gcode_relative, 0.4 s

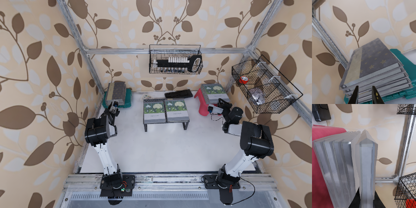R 482 -383 186, 100 8 -2, 2 0 100, 12. L 497 406 141, 100 8 3, 8 -86 -50, 19. Camera -120 71 887, 63 1 -77, 0 -100 -1

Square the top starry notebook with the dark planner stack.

T1 G91 G1 X0.1 Y-0.7 Z0.5 A-0.1 B0.0 C0.1 S0.0
T2 G91 G1 X0.0 Y0.0 Z0.0 A0.0 B0.0 C0.0 S18.3
